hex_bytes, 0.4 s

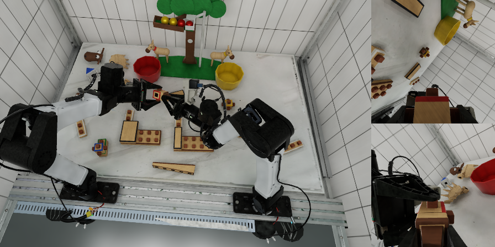R -64 681 480, -82 -5 57, 43 61 66, 30. L -98 683 496, 84 43 33, 15 -77 62, 53. Camera 847, 1 88 48, 100 -1 0

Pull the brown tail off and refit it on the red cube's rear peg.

8027FF8008007FF800FFF7F98008047FF8007FF315
